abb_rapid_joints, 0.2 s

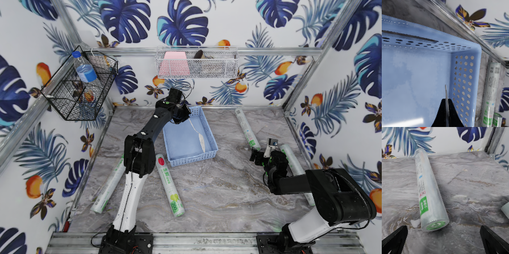R joints 4 96 23 50 9 6, 396 -309 62, 91 -11 -40, -13 -99 -4, 94. L joints -17 145 137 -44 16 -47, 589 74 107, 47 -44 -77, 26 -76 59, 2. Camera -56 61 808, 63 0 -78, 0 -100 0
T_ROB_R: MoveAbsJ [3.6,96.2,22.9,50.2,9.4,6.1], vmax, fine, tool0;
T_ROB_R: g_MoveTo 94.4;
T_ROB_L: MoveAbsJ [-17.2,144.9,137.3,-44.5,15.9,-47.2], vmax, fine, tool0;
T_ROB_L: g_MoveTo 2.3;

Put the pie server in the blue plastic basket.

T_ROB_L: MoveAbsJ [-17.1,147.9,137.9,-43.6,17.4,-48.4], vmax, fine, tool0;
T_ROB_L: g_MoveTo 0.0;
